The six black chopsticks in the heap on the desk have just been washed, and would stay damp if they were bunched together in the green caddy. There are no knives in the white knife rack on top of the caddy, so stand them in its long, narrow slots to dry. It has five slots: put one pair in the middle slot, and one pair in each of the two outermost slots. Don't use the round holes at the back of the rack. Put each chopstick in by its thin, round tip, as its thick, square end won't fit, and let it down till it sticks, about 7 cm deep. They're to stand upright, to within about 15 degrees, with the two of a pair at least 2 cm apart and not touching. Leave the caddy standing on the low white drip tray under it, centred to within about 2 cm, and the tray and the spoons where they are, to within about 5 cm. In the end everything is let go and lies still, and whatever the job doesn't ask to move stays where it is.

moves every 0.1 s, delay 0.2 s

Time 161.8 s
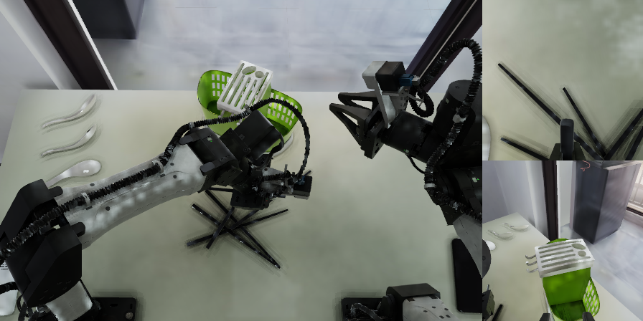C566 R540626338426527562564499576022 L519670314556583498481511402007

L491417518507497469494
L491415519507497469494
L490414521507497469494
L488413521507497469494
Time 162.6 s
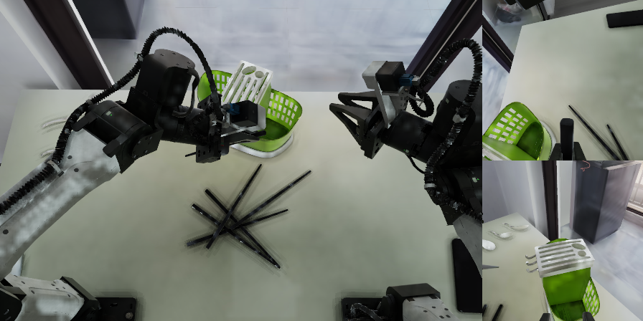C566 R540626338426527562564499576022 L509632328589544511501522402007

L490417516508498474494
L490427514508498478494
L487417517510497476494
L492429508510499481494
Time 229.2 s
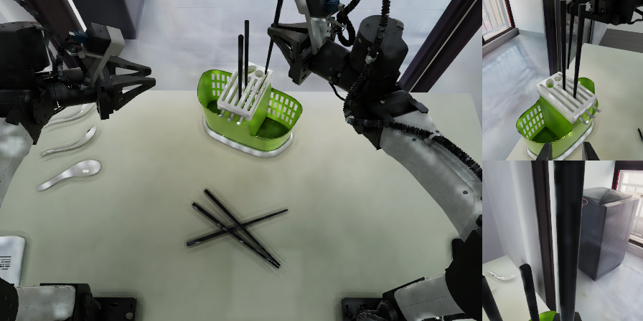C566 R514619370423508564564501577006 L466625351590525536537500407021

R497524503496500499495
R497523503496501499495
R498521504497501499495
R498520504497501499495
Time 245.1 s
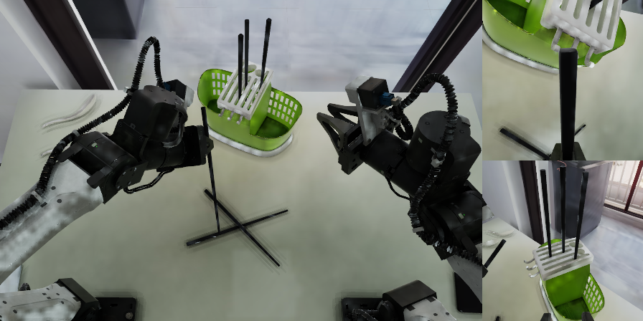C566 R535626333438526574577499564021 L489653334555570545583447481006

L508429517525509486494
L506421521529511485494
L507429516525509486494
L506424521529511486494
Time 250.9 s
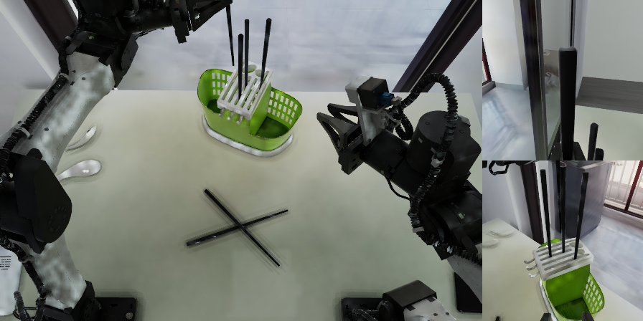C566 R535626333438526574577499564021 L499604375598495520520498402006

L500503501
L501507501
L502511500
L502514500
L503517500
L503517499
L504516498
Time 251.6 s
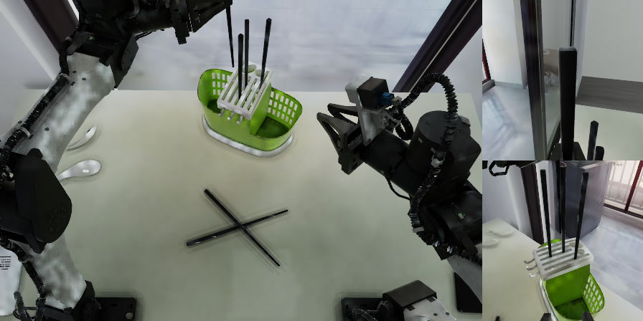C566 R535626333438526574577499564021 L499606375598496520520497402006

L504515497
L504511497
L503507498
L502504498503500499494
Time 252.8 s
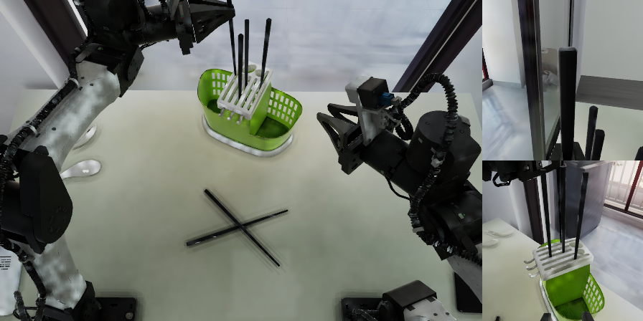C566 R535626333438526574577499564021 L500611374598495519519498402006

hold
L500504501
L500507501
L500510501
L500509501
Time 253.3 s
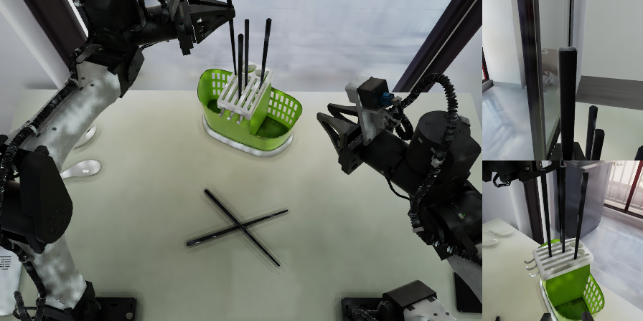C566 R535626333438526574577499564021 L500612374598495519519498402006

L500507501
L500507501
L500508501
L500509501
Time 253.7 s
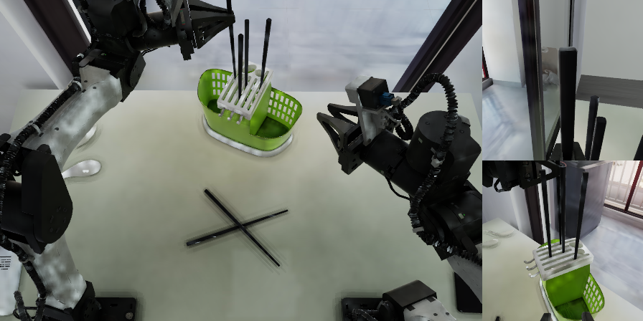C566 R535626333438526574577499564021 L500614374598495519519498402006

L500508502
L500505502
L500503502
L500504502
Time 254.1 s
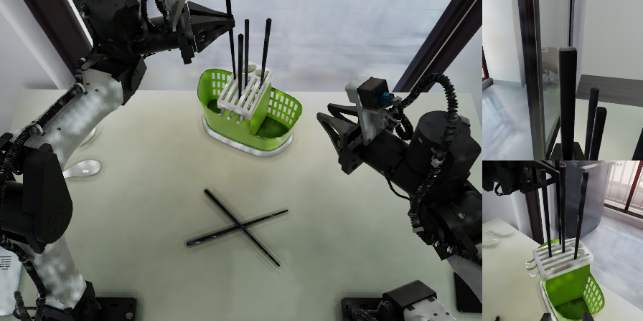C566 R535626333438526574577499564021 L500616374598495519519498402006

L500504502
L500504502
L500504502
L500504502
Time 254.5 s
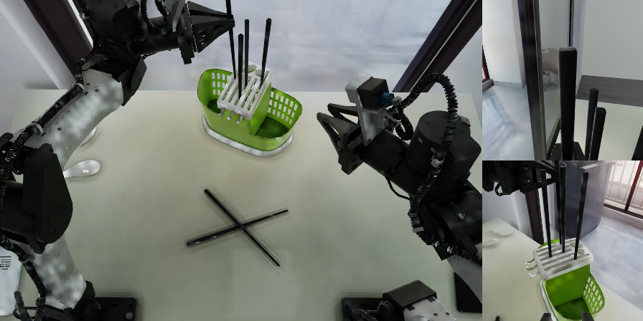C566 R535626333438526574577499564021 L500616374598495519519498402006

L500504502
L500504502
L500504502
L500503502
L500503502
L500503502
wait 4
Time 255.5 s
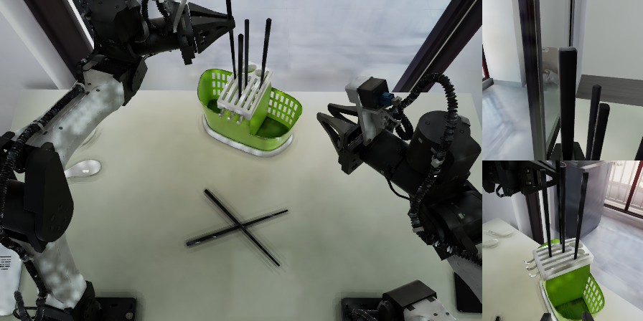C566 R535626333438526574577499564021 L500617374598495519519498402006

L504507500500500502494
L507516500501500505494
L509525500501500506494
L508532500500500506494
L505535499499500505494
L503535499498500503494
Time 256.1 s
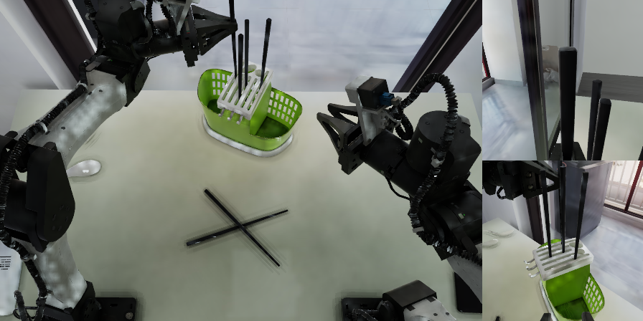C566 R535626333438526574577499564021 L502621374598497519519500402006

L502529498
L502523498
L502524498
L502526499497500502494
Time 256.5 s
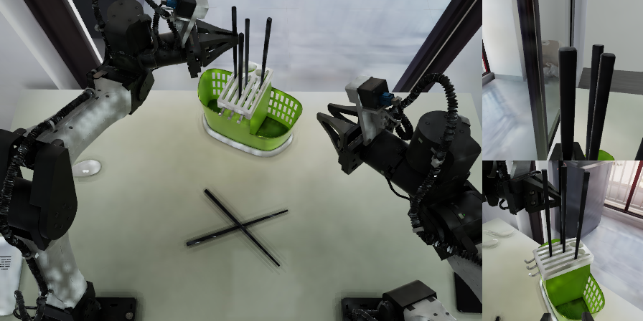C566 R535626333438526574577499564021 L502627373598498519519502402006

L502526500496500503494
L502526501494500503494
L502521501494500504494
L502516501493500504494
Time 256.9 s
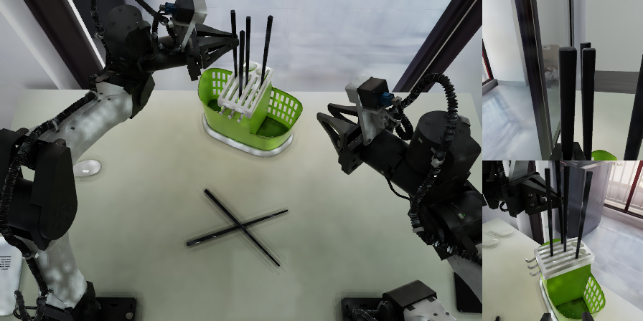C566 R535626333438526574577499564021 L502627373598496519519505402006

L502514501493500504515
L502512501494500503515
L498510500494500503512
L494505499497500502500
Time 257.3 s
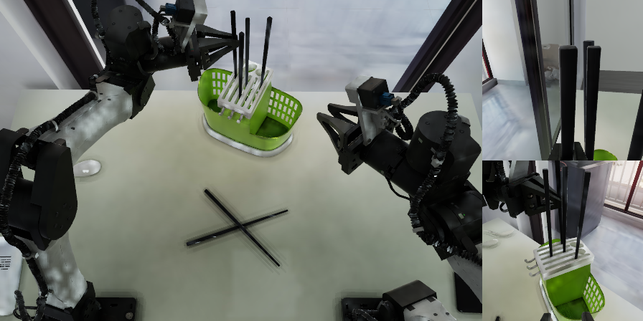C566 R535626333438526574577499564021 L502629373598498520520502402019

L481501495498501502500
L469499492
L469498487492496503508
L473492482488492503508
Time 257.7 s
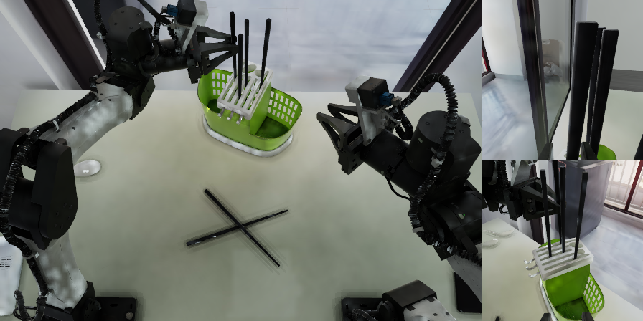C566 R535626333438526574577499564021 L500632374598500521521498402020

L483485475486490504500
L487485476484487504500
L489494477481485504500
L491504477478485504500
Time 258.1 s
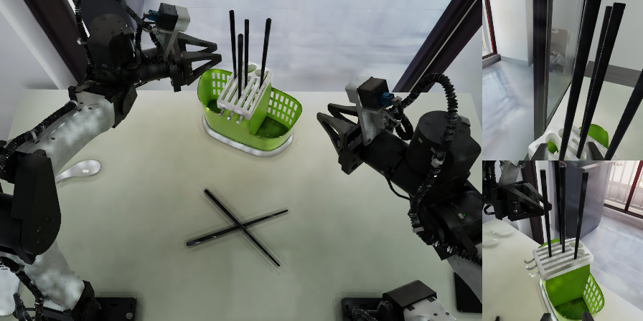C566 R535626333438526574577499564021 L492632370595506530531487406027

L493510475476484505500
L493510475476484505500
L494510472477483505500
L494510471477483505500
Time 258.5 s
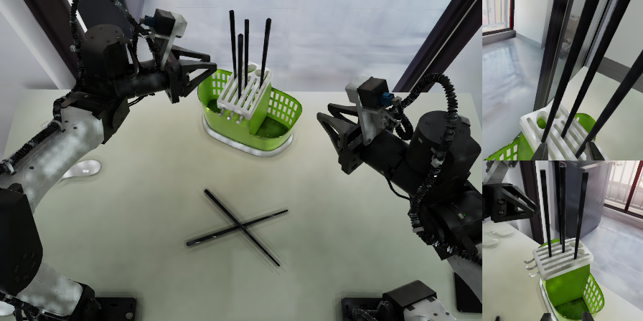C566 R535626333438526574577499564021 L490636364589519542546470416027

L494513469477483505500
L494515469477483504500
L494517467477483504500
L495518467477482505500
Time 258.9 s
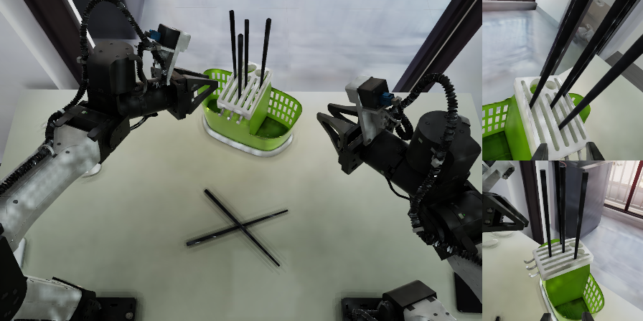C566 R535626333438526574577499564021 L490640357580533550560457433027

L496518467477482505500
L495519466478482505500
L494521466478482505500
L494523465477481505500
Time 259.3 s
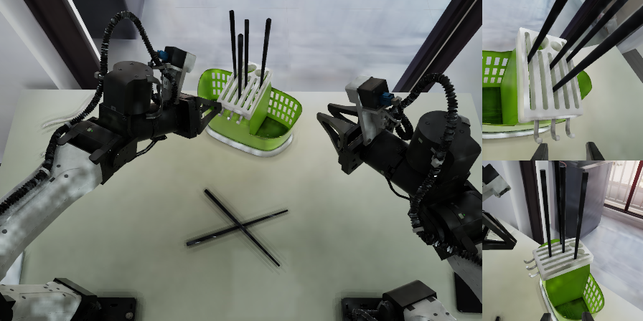C566 R535626333438526574577499564021 L491647348570549552571448453027

L494523466478481505500
L494523466478481505500
L494524466478480505500
L494524467478480505500
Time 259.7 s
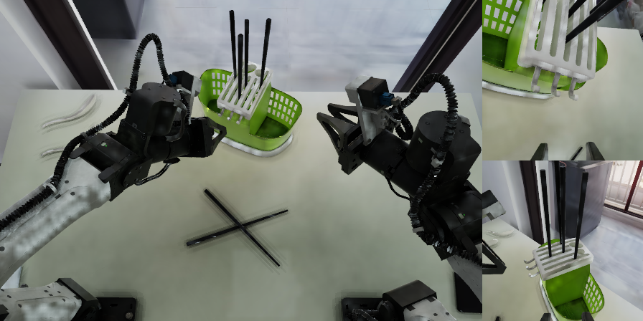C566 R535626333438526574577499564021 L493656339558564550580445477027

L495525468478480505500
L495527470478480506500
L497529472477480507500
L498528473478480507500
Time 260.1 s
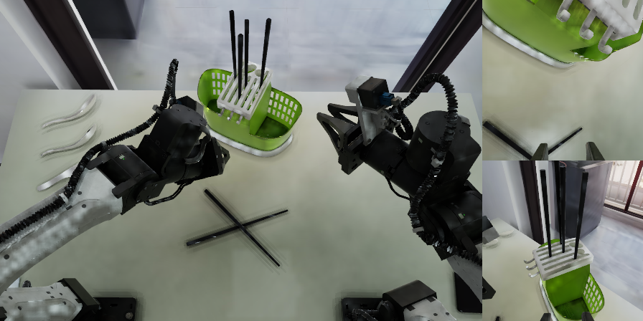C566 R535626333438526574577499564021 L494665329547577544585447503027

L500524476479480506500
L501520478480480505500
L501520480480480505500
L501521480480481506500
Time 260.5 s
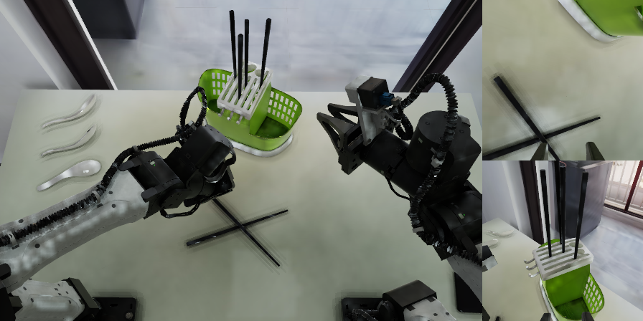C566 R535626333438526574577499564021 L495677321533589532586457529027

L499512485485486504500
L499511486485487504500
L500508487486489503500
L502509486485490503500
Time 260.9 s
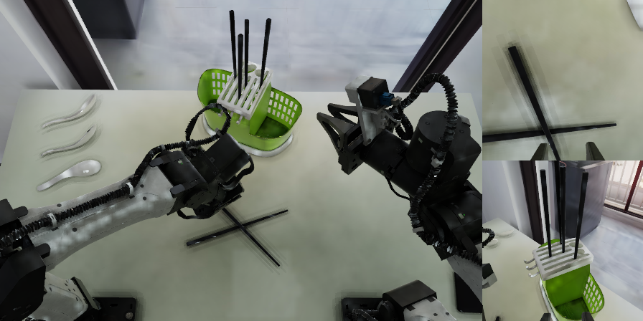C566 R535626333438526574577499564021 L495685318524594523581467548027

L501506485488493502500
L501504485488494502500
L501501487489495502500
L501502488489495502500
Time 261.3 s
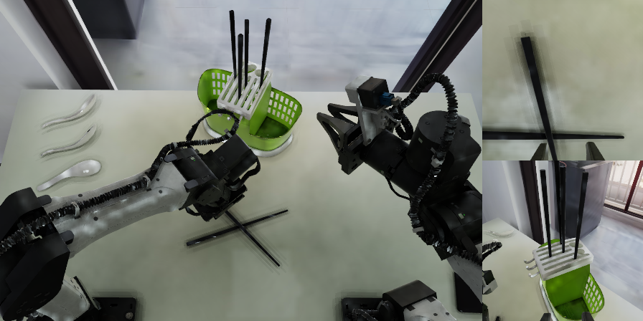C566 R535626333438526574577499564021 L496690317520596517577474558027

L500503487489496502500
L500502487489496502500
L500502488489496502500
L500500488490496502500
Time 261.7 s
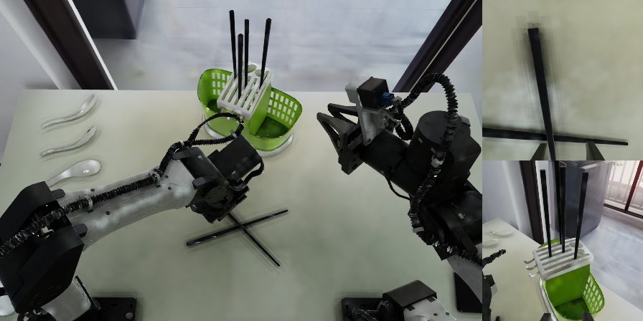C566 R535626333438526574577499564021 L496693316518598512574478564027

L499498489492498502500
L498495489493499501500
L498493490494500501500
L498493490494500501500
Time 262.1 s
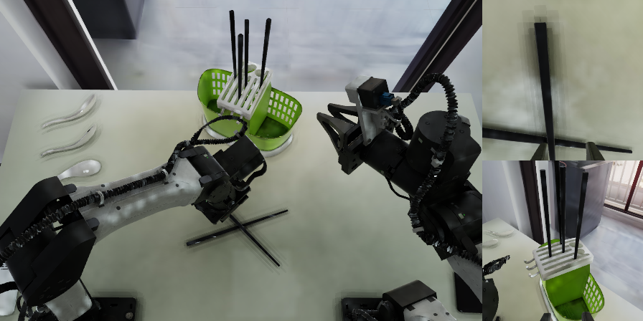C566 R535626333438526574577499564021 L497695315516598510572481567027

L498493491494501501500
L498493491494501501500
L497495491495501502500
L495498492496500502500
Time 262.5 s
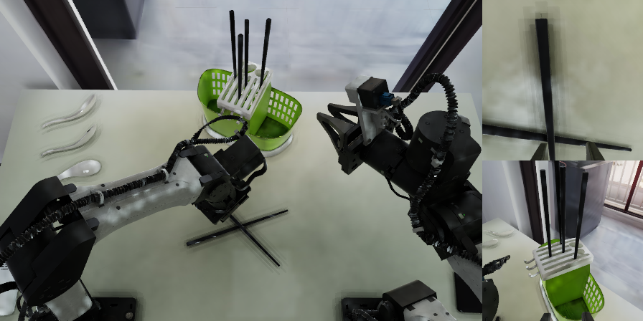C566 R535626333438526574577499564021 L497693315517598508572482567027

L495500494497500502500
L497500497
hold
hold
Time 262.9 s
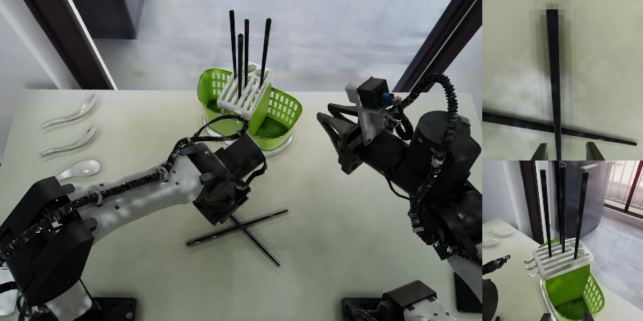C566 R535626333438526574577499564021 L496693313515599504572486568027

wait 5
L501509501499500502500
L501517501497500504500
L500523500496500505500
L499520499496500505500
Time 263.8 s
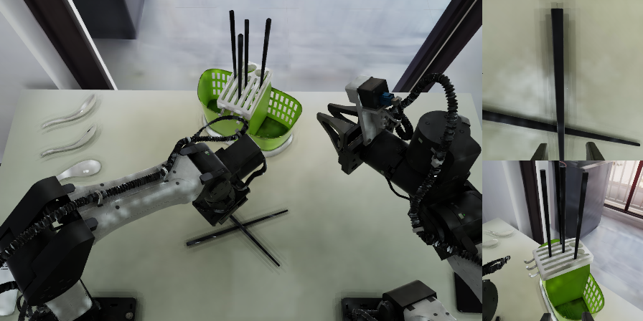C566 R535626333438526574577499564021 L496695313514599503572487568027

L500516500497500504500
L501512501498500503500
L500512500498500503500
L499513499498500503500
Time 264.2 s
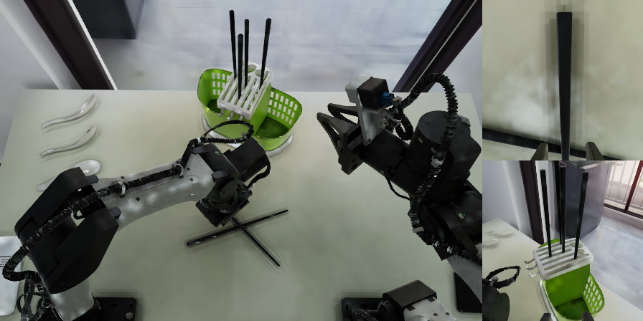C566 R535626333438526574577499564021 L496700313510600500573493568027

L499512499498500503500
L500510499
L500509499499500502500
L500510499498500502500
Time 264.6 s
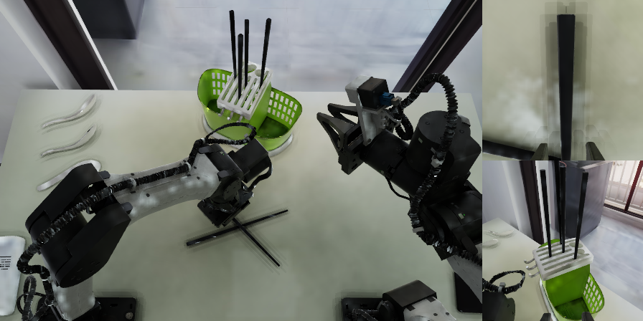C566 R535626333438526574577499564021 L496703312507600497573497568027

L500509499
L500507500
L500504499
L500503500
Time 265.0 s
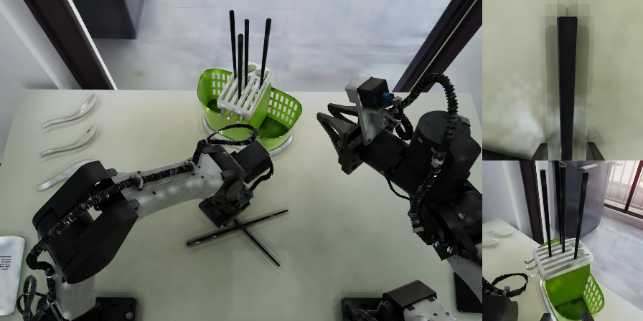C566 R535626333438526574577499564021 L496705312505600496573499568027

L500503500
L500503499
L499503499
L499502499
L499502499
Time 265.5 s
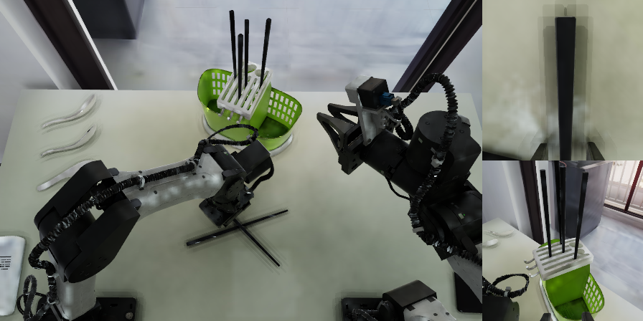C566 R535626333438526574577499564021 L496705313505600496573499568027

L499502499
L499502499
hold
L499502499
L499502499500500500472
L499502499500500500472
L499502499500500501490
L499502499500500501495
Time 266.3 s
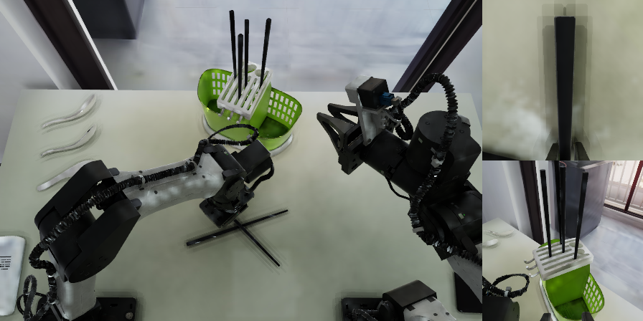C566 R535626333438526574577499564021 L496705313506600496573498568006

L499502499500500501495
L499502499500500501495
L499502499
L499502499
L499502499
L499501499
L499501499
L499501499
L499501499
hold
L499501499
L499502499
L499501499
L499501499
L499501499
L499495499501501499495
L499488499502501497495
L500475505509505494495
L501461511515509492495
L502450515520514490495
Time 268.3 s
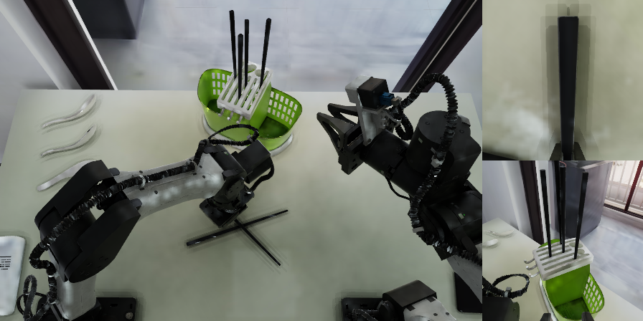C566 R535626333438526574577499564021 L496705312506600497573498568006

L506443521525518488495
L505444521526520489495
L504447520526521490495
L503447521526521491495
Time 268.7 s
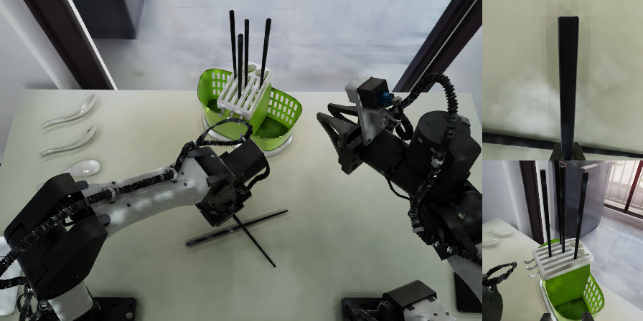C566 R535626333438526574577499564021 L496694314514599510580483557006

L503445523527521490495
L503441524528521489495
L503440526528521489495
L502438527529521488495
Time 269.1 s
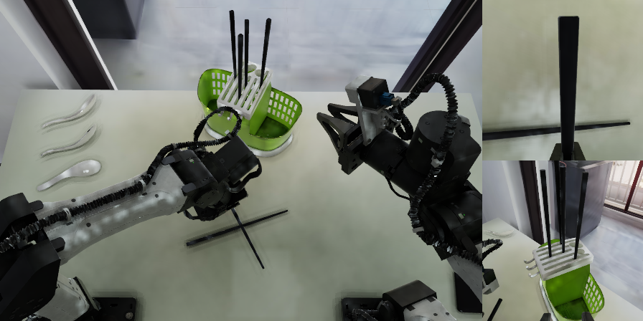C566 R535626333438526574577499564021 L496683317524594523588469536006

L501437529529520488495
L499435529529519488495
L501433528529520487495
L502432526529520485495
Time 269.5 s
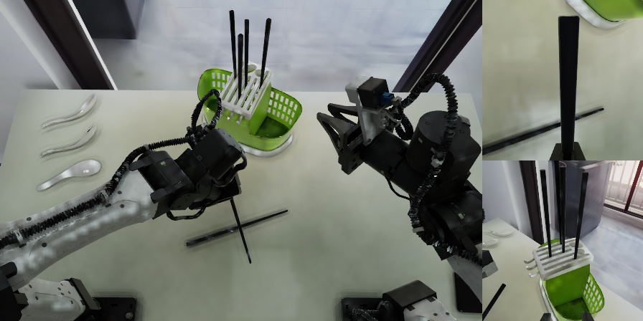C566 R535626333438526574577499564021 L496671322536586535590458512006

L502431524530521485495
L503429524530521484495
L503426523531521484495
L503424523532521484495
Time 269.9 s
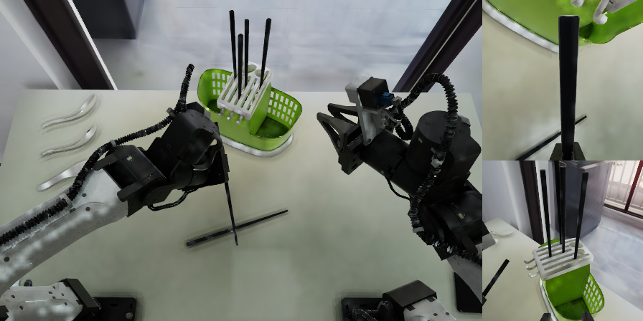C566 R535626333438526574577499564021 L495659328549575543586450489006

L502421522533521484495
L502418522535522483495
L503428515530517485495
L503423514532517485495
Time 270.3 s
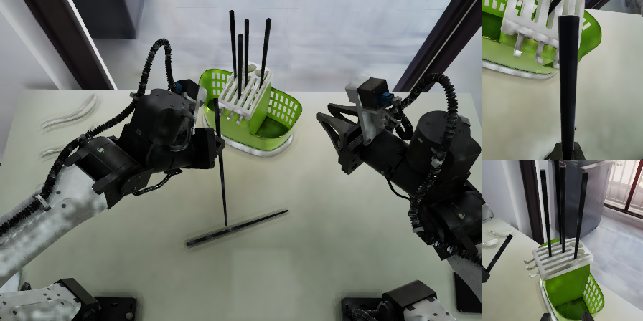C566 R535626333438526574577499564021 L494649334562563546578446468006

L502417515534518485495
L500423513531514486495
L499417515533515485495
L503425509529513487495
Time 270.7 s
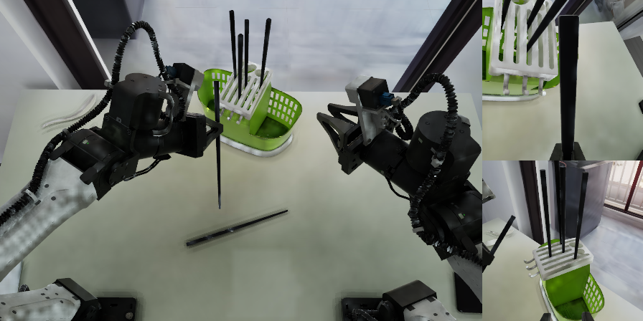C566 R535626333438526574577499564021 L493642339572552546570446453006

L500420513533514487495
L499418516536515487495
L499427513532513488495
L499427514533514489495
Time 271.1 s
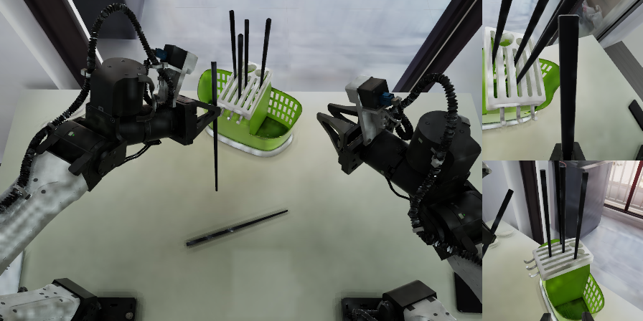C566 R535626333438526574577499564021 L493633342580540545560449439006

L499426513535515489495
L497421516539517488495
L496421516542518488495
L498423512543519489495
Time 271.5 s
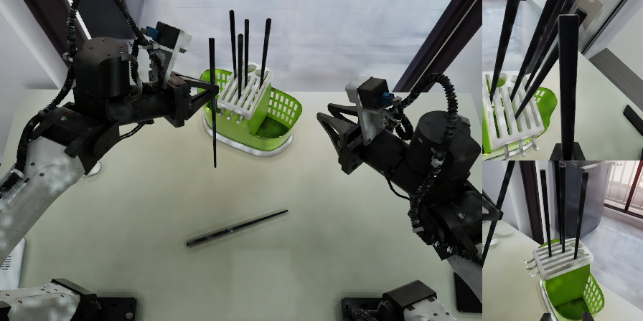C566 R535626333438526574577499564021 L492625349586528542550455426006

L500425509544519490495
L501428506544519491495
L501432504544519492495
L501443508539516494495
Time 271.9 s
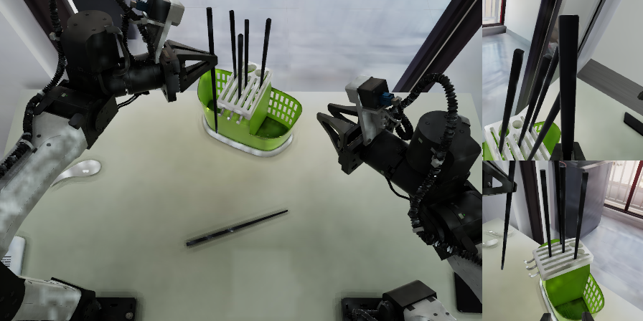C566 R535626333438526574577499564021 L493616356594511533535470411006

L501454510533512495495
L500463509527509496495
L498466506523506496495
L495469502520504497495
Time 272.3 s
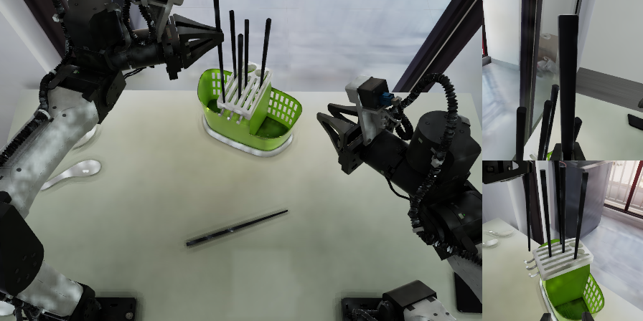C566 R535626333438526574577499564021 L496612363597502523523485404006

L493469499518503497495
L492471497516502498495
L492472498515501498495
L492473498514501498495
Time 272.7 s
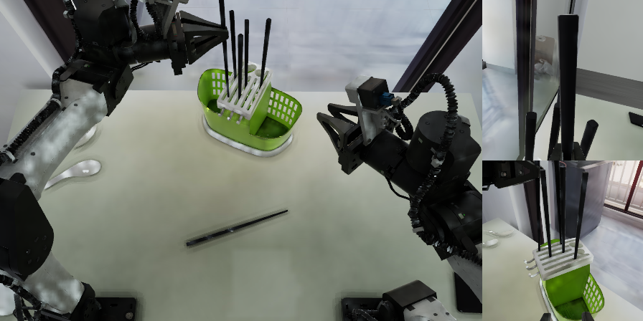C566 R535626333438526574577499564021 L497614365598501520520486403006

L492475499514501498495
L492476499513501498495
L492475498514501498495
L492472497514500498495
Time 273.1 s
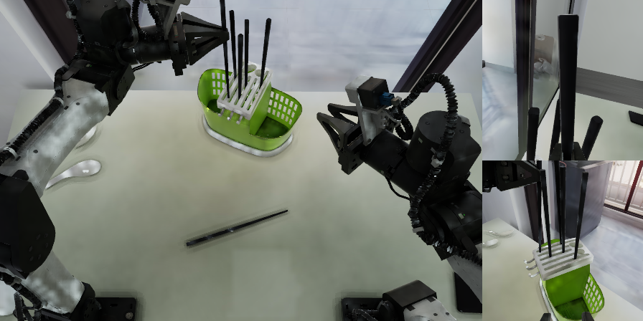C566 R535626333438526574577499564021 L498615365598502520520485403006

L492470497515500497495
L491470497515500497495
L491470497514500497495
L492471497514500498495
